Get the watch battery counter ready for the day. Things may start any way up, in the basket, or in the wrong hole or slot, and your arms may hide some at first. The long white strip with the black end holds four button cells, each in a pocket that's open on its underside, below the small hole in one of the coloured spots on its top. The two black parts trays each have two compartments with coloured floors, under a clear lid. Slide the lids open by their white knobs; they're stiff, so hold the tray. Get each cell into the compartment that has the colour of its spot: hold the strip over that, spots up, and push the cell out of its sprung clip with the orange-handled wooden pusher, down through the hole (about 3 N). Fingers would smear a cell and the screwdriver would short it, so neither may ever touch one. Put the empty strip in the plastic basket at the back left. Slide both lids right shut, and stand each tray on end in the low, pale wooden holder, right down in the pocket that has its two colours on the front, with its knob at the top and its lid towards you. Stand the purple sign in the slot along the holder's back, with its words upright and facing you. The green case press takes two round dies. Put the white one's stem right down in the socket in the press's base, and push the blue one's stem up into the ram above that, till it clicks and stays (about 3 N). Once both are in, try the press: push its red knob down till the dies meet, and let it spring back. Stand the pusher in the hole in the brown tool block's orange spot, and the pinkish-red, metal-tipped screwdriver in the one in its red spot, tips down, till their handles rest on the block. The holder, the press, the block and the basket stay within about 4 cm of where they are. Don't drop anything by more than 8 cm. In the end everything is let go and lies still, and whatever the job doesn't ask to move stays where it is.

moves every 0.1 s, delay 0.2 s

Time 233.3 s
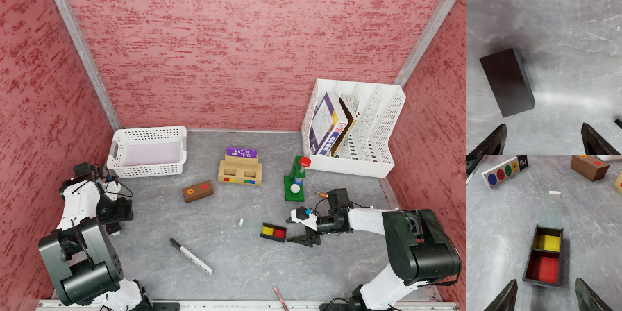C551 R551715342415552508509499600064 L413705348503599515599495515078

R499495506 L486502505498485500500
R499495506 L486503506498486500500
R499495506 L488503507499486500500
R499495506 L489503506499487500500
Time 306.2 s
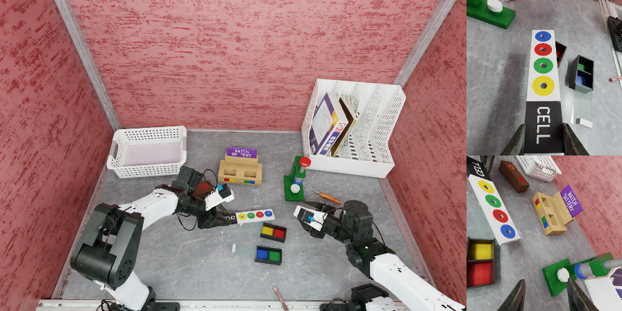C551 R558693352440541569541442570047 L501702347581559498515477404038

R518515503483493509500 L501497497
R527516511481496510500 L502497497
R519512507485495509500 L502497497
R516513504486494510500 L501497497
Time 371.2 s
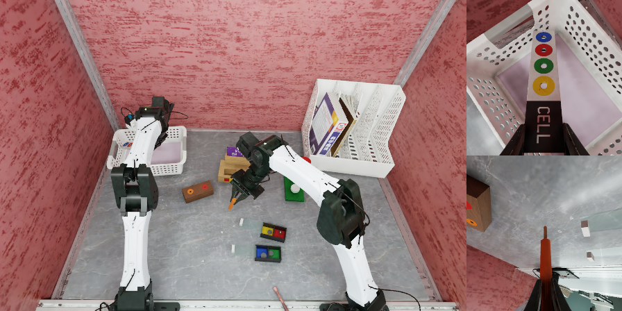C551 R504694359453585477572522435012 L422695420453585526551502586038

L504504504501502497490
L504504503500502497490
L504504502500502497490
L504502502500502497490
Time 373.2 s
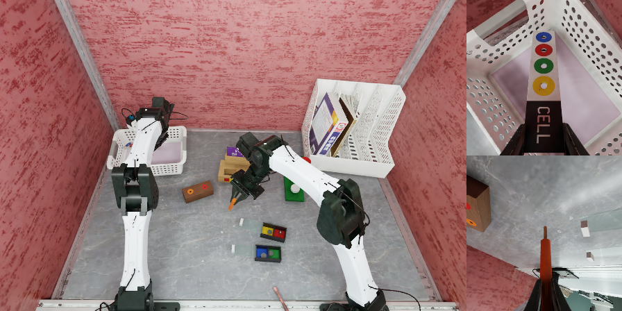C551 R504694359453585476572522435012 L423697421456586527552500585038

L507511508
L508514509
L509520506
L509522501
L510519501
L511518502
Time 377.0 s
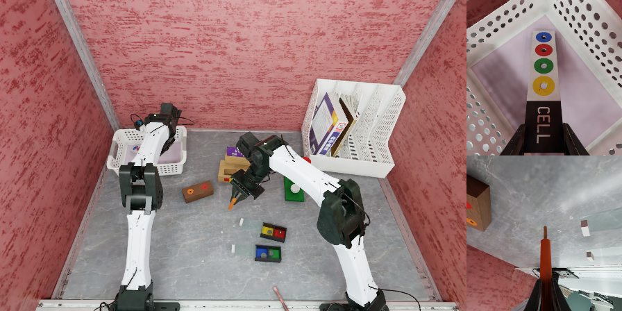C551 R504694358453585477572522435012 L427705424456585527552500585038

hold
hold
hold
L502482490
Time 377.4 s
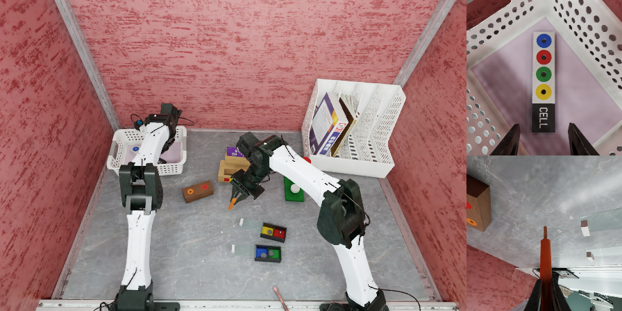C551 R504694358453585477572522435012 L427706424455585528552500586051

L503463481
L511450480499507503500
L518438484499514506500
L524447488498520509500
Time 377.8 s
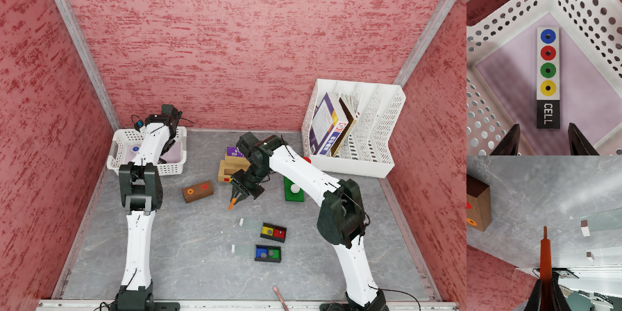C551 R504694358453585477572522435012 L428704421455585526552502585051

L527462489495523512500
L529474487494525512500
L529478489495526512500
L531479488498527508500
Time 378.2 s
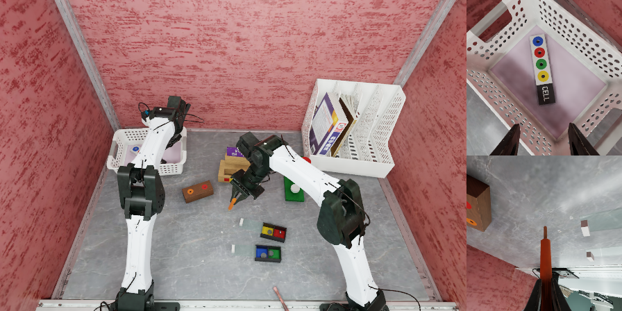C551 R504694358453585477572522435012 L437690417454582533567508574051

L533477488502528505500
L534479485505528501500
L536481484507529498500
L528483494508522496500
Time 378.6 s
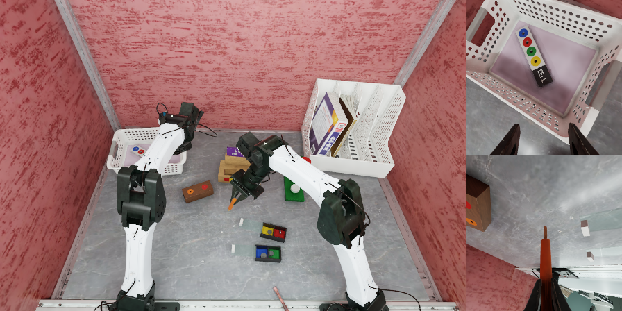C551 R504694358453585477572522435012 L447689410456581539582520553051

L529485493509522495485
L531487490511522495485
L527490487508519496491
L531485486511520496500
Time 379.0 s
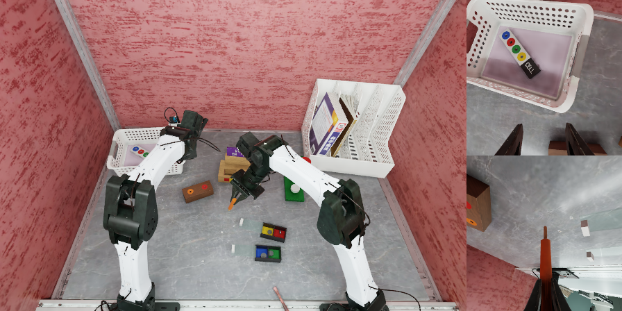C551 R504694358453585477572522435012 L454687402466580550592518534041

L533483487513521496500
L529488484511519497500
L532488484512520496500
L533490484513521496500
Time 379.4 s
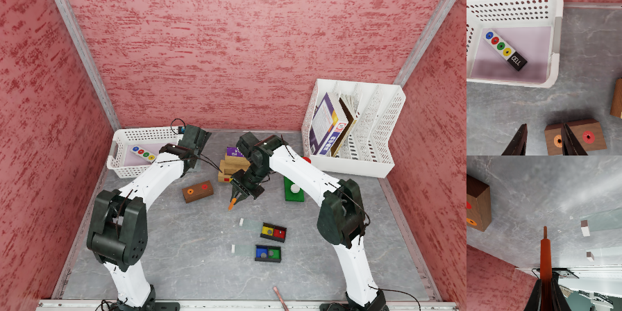C551 R504694358453585477572522435012 L462688393476577559597516518036

L531494483511520496500
L533495482510521495500
L534495483511521494500
L532497482510520494500
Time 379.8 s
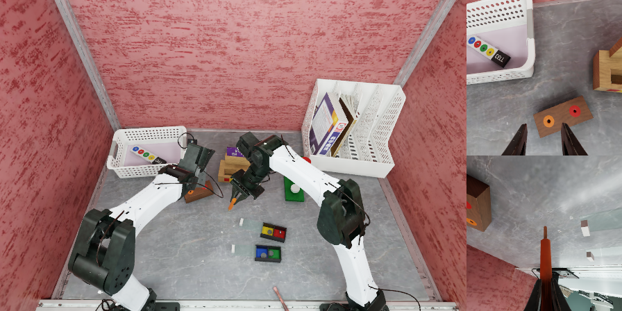C551 R504694358453585477572522435012 L469690384488573567599516501036

L534496480511522493500
L536495480512524493500
L532492485511520493500
L533488485514521493500
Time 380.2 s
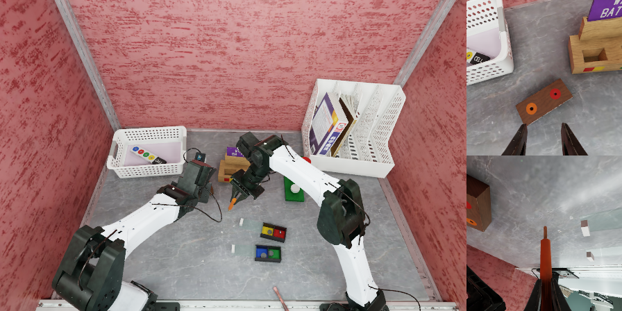C551 R504694358453585477572522435012 L476693374502570571598514484036

L534484484518521492500
L535484478521523492500
L537481477523524491500
L536476478525524490500
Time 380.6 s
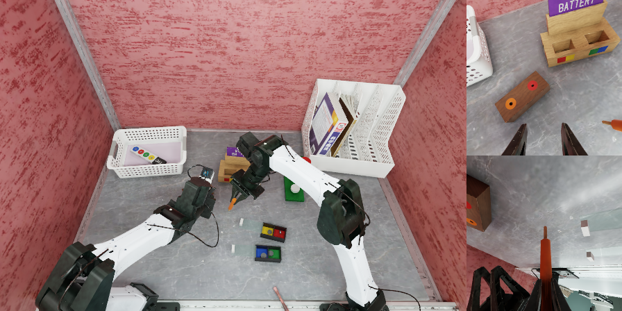C551 R504694358453585477572522435012 L483696365518563575593513467036

L535474478525524490500
L533472477526524489500
L532472478525524489500
L525473486520519491500
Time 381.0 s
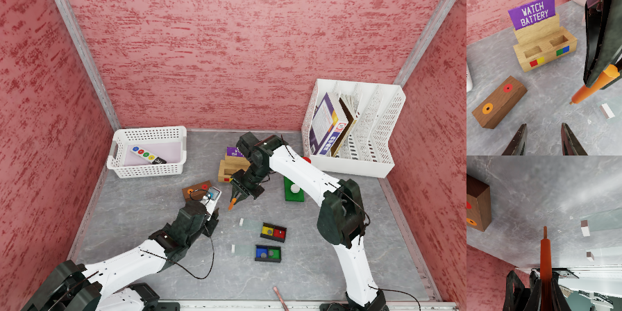C551 R504694358453585477572522435012 L490697355537549579585516450036

L523479497516514492500
L521484504513510492500
L519494505511509494500
L516496504509508494500
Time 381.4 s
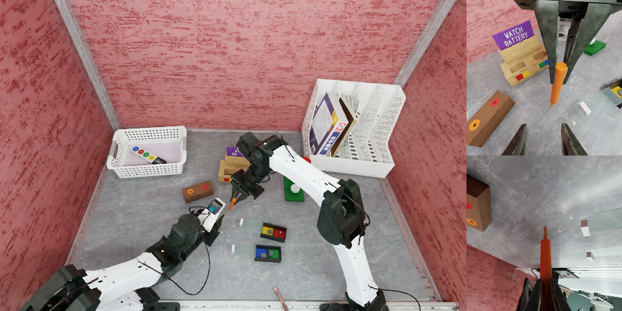C551 R504694358453585477572522435012 L494696350550536579578520441036

L515489504509507493500
L514485504509507493500
L513486504509506494500
L512491503507506495500
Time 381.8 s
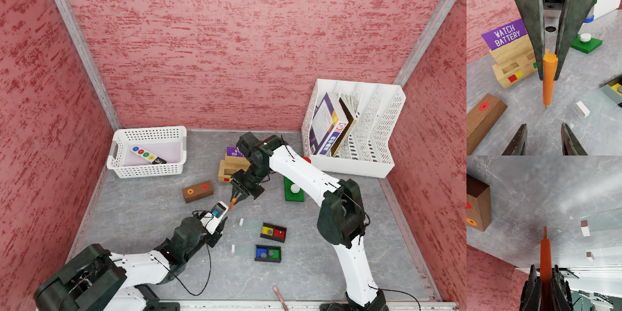C551 R504694358453585477572522435012 L497700351553534578576521439036

L511494503507506495500
L510492502506506495500
L509488501506505495500
L508484502506504495500
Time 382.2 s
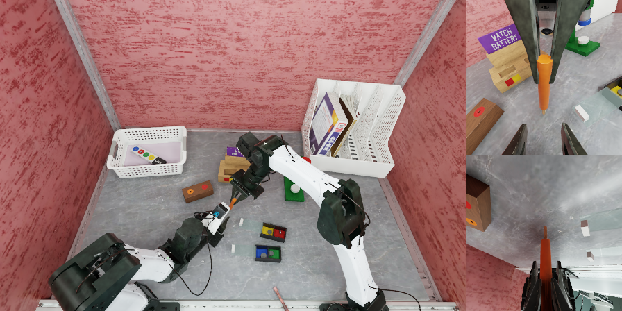C551 R504694358453585477572522435012 L499702351555532577575522438036

L507485501505504496500
L506488501504504497500
L506489501504504497500
L506489501504504497500
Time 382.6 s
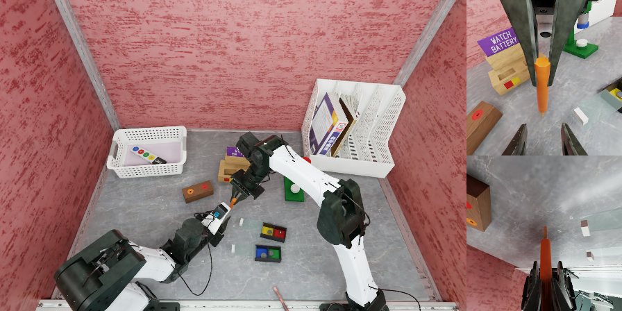C551 R504694358453585477572522435012 L499702352556529577575522437036

L506489501504504497500
L506489501504504497500
L506490500504504497500
L505491501503503497500
L504493501502503498500
L504495500502503498500
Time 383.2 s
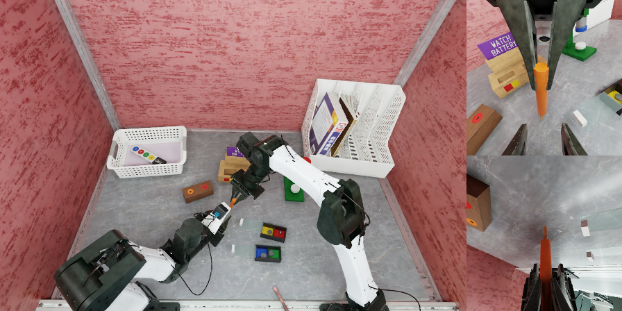C551 R504694358453585477572522435012 L500700352557527577574522437036

L503495500502502498500
L503495501502502499500
L503495500
L503495500
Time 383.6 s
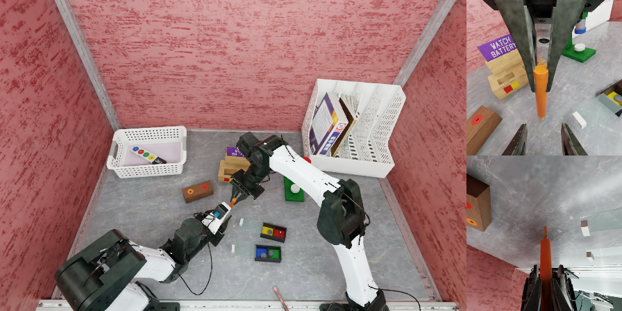C551 R504694358453585477572522435012 L500700352558527577574522437036

L503496500
L503496500
L503496500
L503496500
L503495501
L503496500
L503496501
L502496501
L502496501
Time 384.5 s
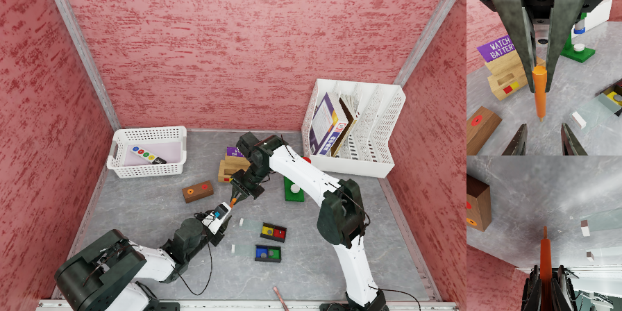C551 R504694358453585477572522435012 L500700351558527577574522436036

L502496501
L502496501
L502496501
L502496501
L502496501
L502497501
L501496501
L501497502
L500497502
L500498502
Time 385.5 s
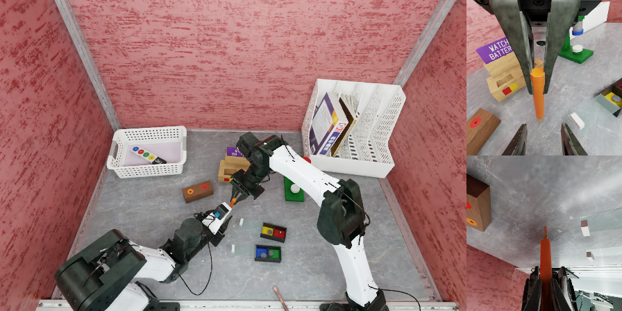C551 R504694358453585477572522435012 L501700351559526576573522435036

L504496508502500499500
L506494513503501498500
L508493516503501498500
L507494514504501498500
L507496511503501498500
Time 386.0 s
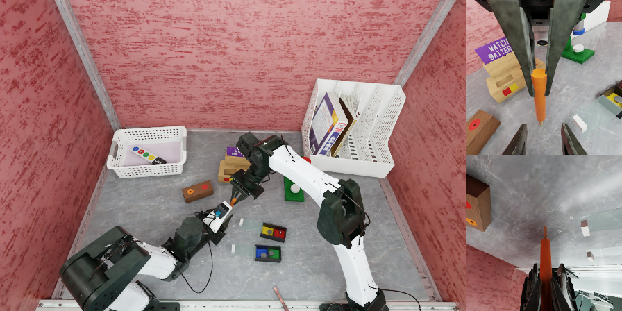C551 R504694358453585477572522435012 L501700353559526576573522436036

L506500509
L505499507
L505497508
L506497508
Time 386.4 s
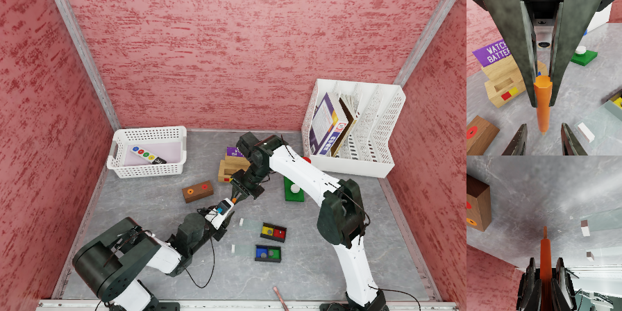C551 R504694358453585477572522435012 L503701356560525576573523435036

L506498509
L505498508
L504498505
L502497504
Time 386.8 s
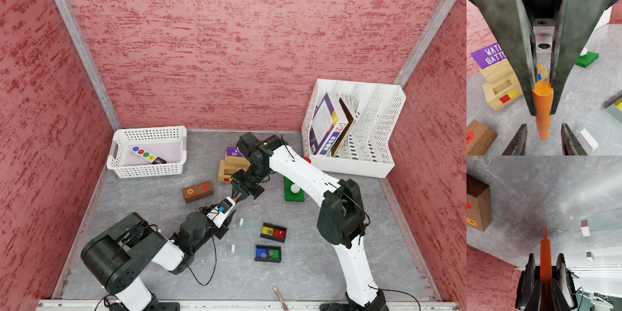C551 R504694358453585477572522435012 L504701358560524576573523435036

L502497503
L502498503
L502498503
L501498503
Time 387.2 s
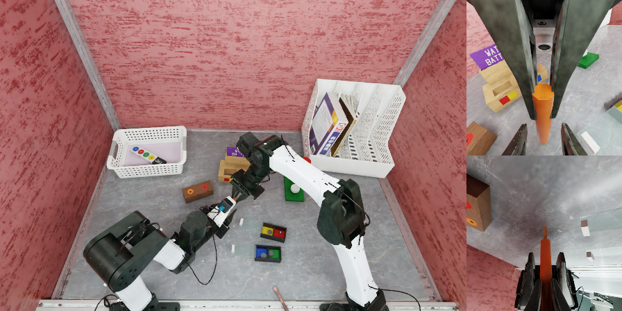C551 R504694358453585477572522435012 L505701358560524576573523435036

L501498503
L501498503
L501498503
L501498503
L502498502
L501498502
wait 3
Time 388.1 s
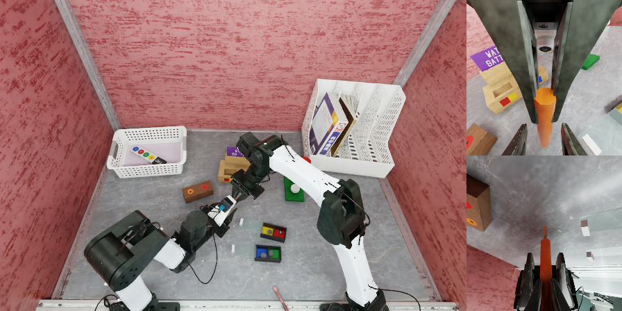C551 R504694358453585477572522435012 L505701359560523576573523435036

L502500502
L503500503
L502501502
hold
L500501500500500500464
L500500500500500500464
L500501500500500500486
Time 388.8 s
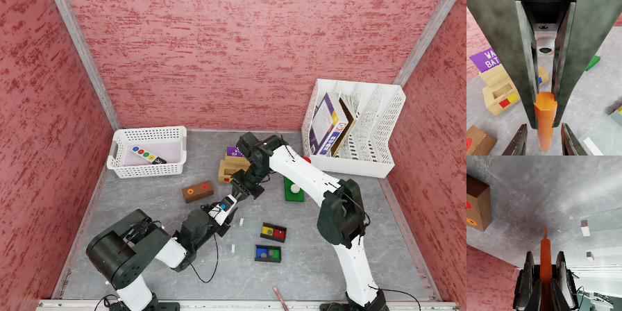C551 R504694358453585477572522435012 L505701359561523576573523435025

L500501500500499500488
L500501500500499500488
L499501500500499500488
hold
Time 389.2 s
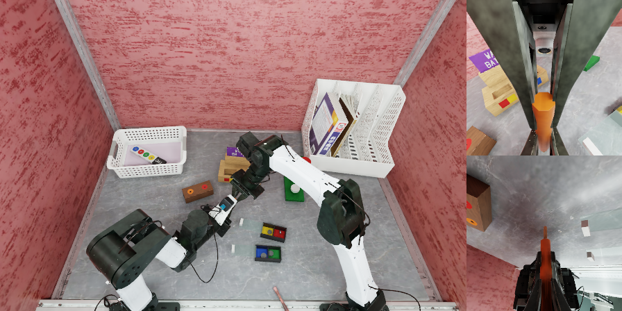C551 R504694359453585477572522435012 L506701359561523576573523435012

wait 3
R500500500500500500522
R500500500500500500522
R500500500500500500518
hold
hold
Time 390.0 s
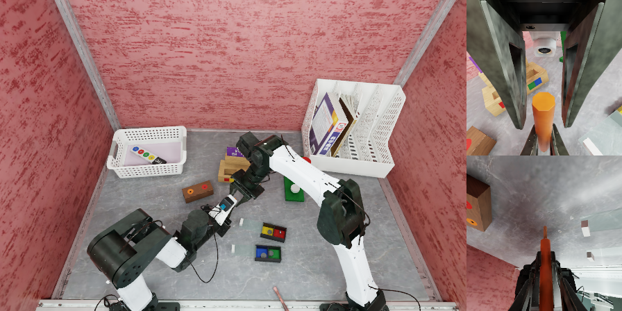C551 R504694359453585477572522435033 L506701360561522576573523435013

hold
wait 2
L489499490
L479497480501499501490
L468492486502497501490
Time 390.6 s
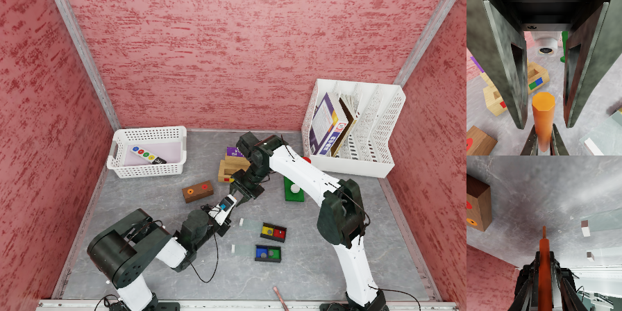C551 R504694359453585477572522435033 L505701359560522577573523436013

L462484502504494500490
L462485514504493500490
L464492515501496501490
L466498514498498501490
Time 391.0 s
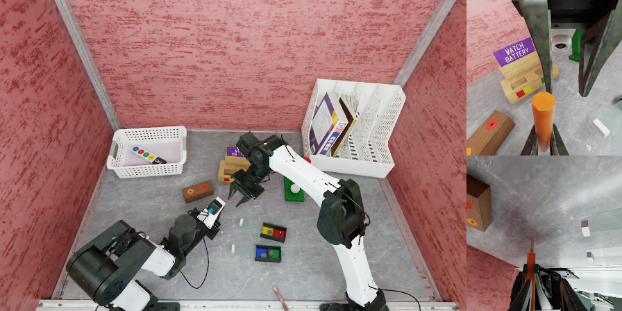C551 R504694359453585477572522435033 L494698358555519581578524442013

L467499516497499500490
L478499511497501499490
L482499516495500496490
L482497522494497492490
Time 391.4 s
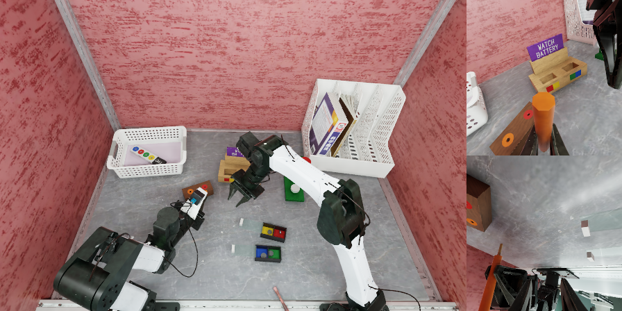C551 R504694359453585477572522435033 L480696365547519586583524450013

L481497525493495491490
L484499525491495488490
L489500522491496487490
L491500521491496487490
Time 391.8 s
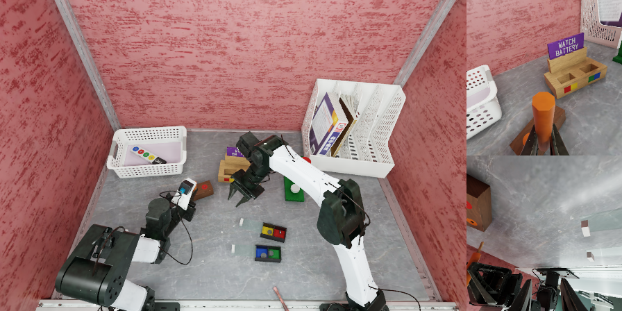C551 R504694359453585477572522435033 L473695372542519589587518455013

L494501515493497490490
L496505510494499492490
L498509507495500495490
L498510506496500496490
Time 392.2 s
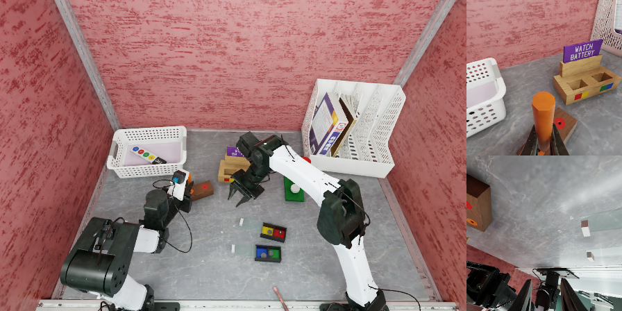C551 R504694359453585477572522435033 L469694379539521590591506459013

L499505507499501497490
L499500508501501497490
L499498509502501497490
L500498508502501497490
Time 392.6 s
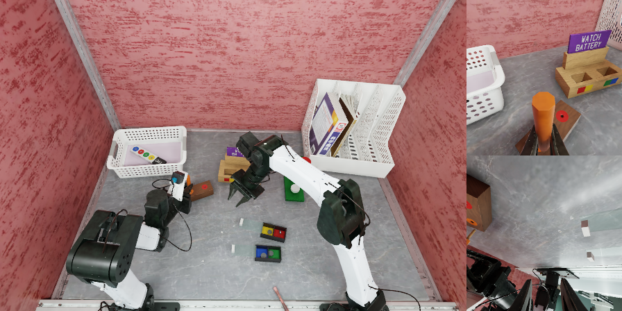C551 R504694359453585477572522435033 L468700379538525589592502461013

L501497507502501497490
L501495505502501498490
L502492505503501498490
L502491504503501498490
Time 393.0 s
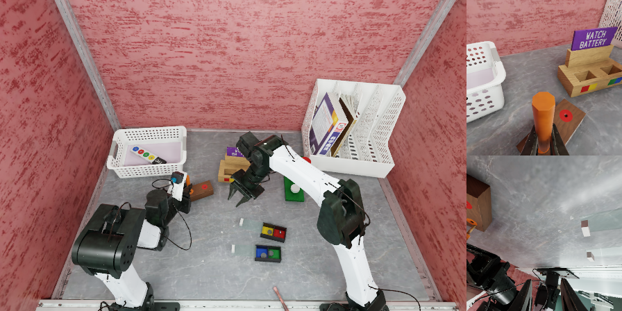C551 R504694359453585477572522435033 L467702381537526589592501461013

L501492504502501498490
L501494504
L501494504
L501494504
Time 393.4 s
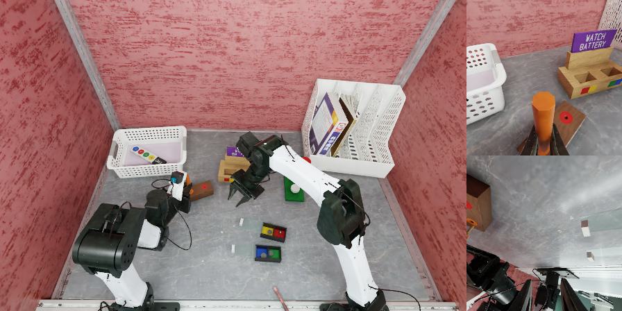C551 R504694359453585477572522435033 L467701381537524590592501461013

L501495503
L501495503
L501495503
L501495503
L501495503
L501495503
L501495503
L501496503
L502496502
L502496502
L502497502
L501497502
L502497502
L502496502
L502496502
L502497502
L501497502
L502496502
L502496502
L502497502
L502497502
L501497502
L501497502
L502497502
L502497502
L501497502
L501499502
L500502501
L500504501500501499490
L500505501
L500506500
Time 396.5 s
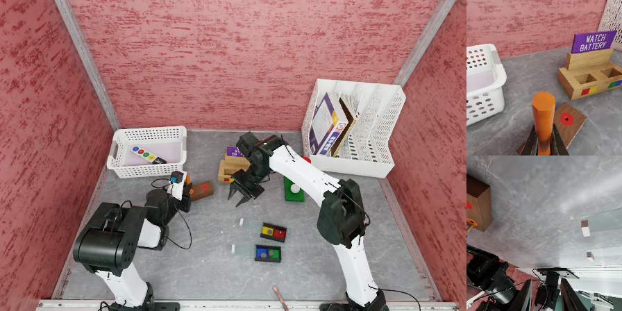C551 R504694359453585477572522435033 L467701382537524590592500461013

L500506500
L500508499
L501510498
L500511498
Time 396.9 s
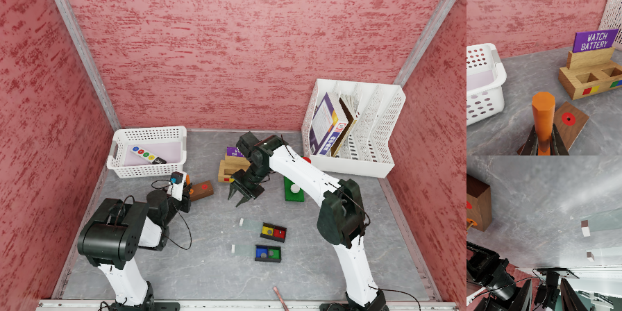C551 R504694359453585477572522435033 L467703382538523590592501461013

L500510499
L500509500
L500508501
L500508502
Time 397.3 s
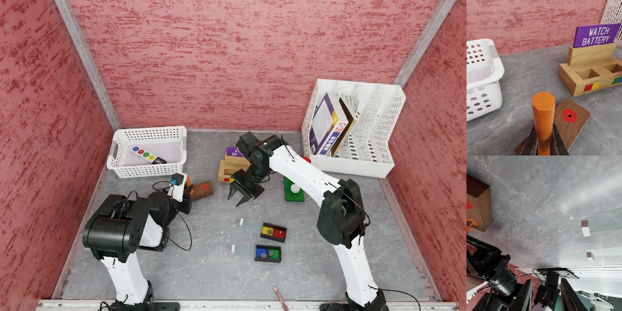C551 R504694359453585477572522435033 L467706382538523589592500461013

L500507501500501500490
L500507501
L501505501
L501508500497501500490
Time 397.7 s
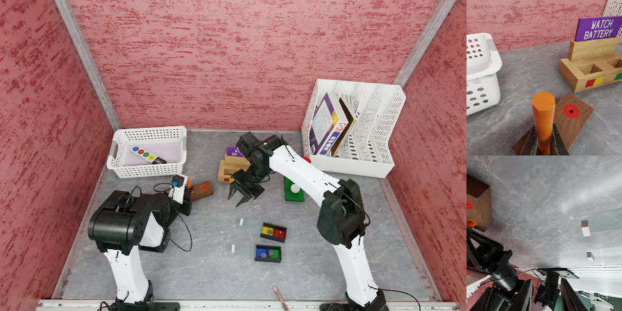C551 R504694359453585477572522435033 L467709382538524589592500461013

L500511499495501500490
L500513499494501501490
L500516498492501501490
L500519498491500501490
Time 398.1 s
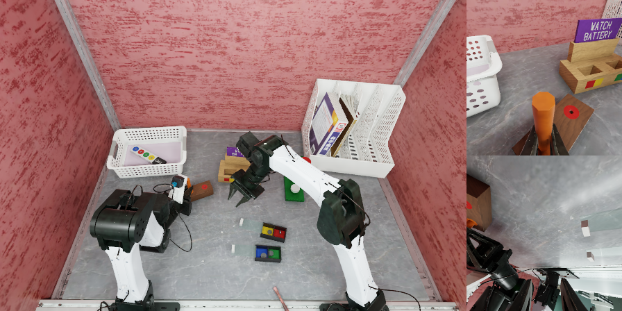C551 R504694359453585477572522435033 L467708383538523590592500461013

L500521497490500501490
L500524496489500501490
L500527495488500501490
L500529494487500502490
